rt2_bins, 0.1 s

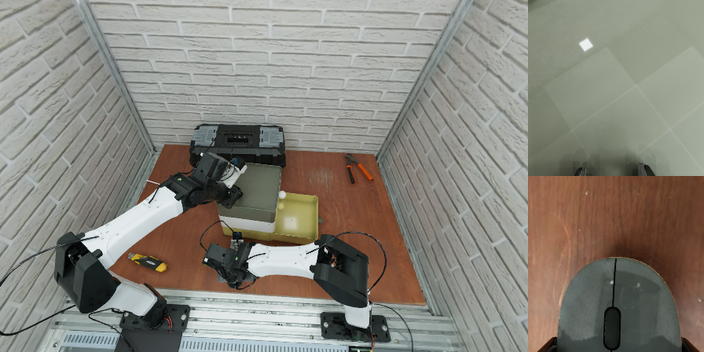R 137 76 42, 24 19 -95, 14 -98 -16, 62. L 334 82 223, 53 -38 -75, -58 -81 0, 31. Camera -123 -25 859, 64 2 -77, 4 -100 1

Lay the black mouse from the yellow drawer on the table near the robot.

0 128 125 124 126 127 124 194 128 128 128 128 128 128 171
